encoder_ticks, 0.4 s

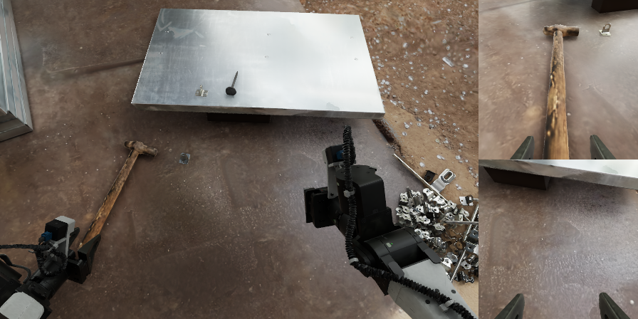R joints 17 68 44 -23 6 6, 327 -151 157, 69 10 -72, 14 -99 0, 70. L joints 53 92 30 0 57 57, 277 363 45, 83 -31 -47, -34 -94 1, 50. Camera 76 31 813, 44 -2 -90, -3 -100 0
2240,2821,2553,1789,2116,2117,70,2655,3090,2384,2049,2702,2697,50

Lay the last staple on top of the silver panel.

2240,2821,2553,1789,2116,2117,71,2452,2959,2437,1966,2500,2497,50
